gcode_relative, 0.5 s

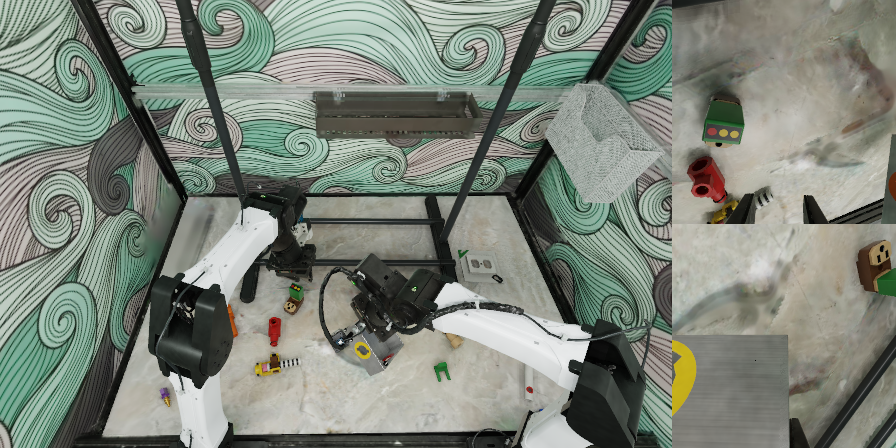R 250 4 141, 26 28 -92, 75 54 37, 4. L 348 141 150, -4 -26 -96, -18 -95 26, 26. Camera -52 74 844, 63 -1 -78, -1 -100 1

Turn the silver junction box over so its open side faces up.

T1 G91 G1 X-9.2 Y10.2 Z-19.5 A-14.4 B-4.2 C12.8 S0.0
T2 G91 G1 X0.0 Y0.0 Z0.0 A0.0 B0.0 C0.0 S26.3
